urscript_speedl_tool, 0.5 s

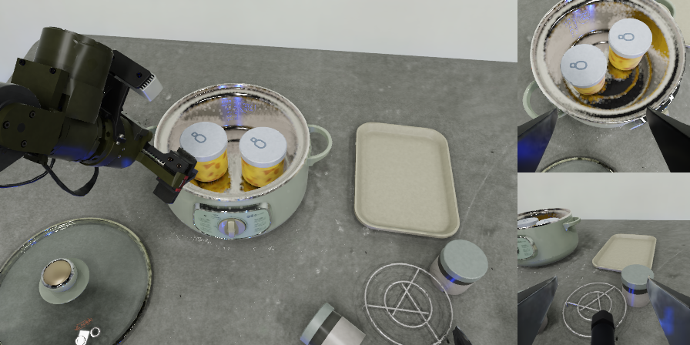R 261 465 132, -26 20 95, 96 12 24, 89. L -121 420 341, 38 80 46, 77 1 -64, 87. Camera 605, 0 80 60, 100 0 0

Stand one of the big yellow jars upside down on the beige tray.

speedl(in_tool([0.000, 0.000, 0.000, 0.00, 0.00, 0.00]), a=5) # right
rq_move(0) # right
speedl(in_tool([0.110, 0.037, 0.084, -0.24, -0.03, 0.34]), a=5) # left
rq_move(0) # left
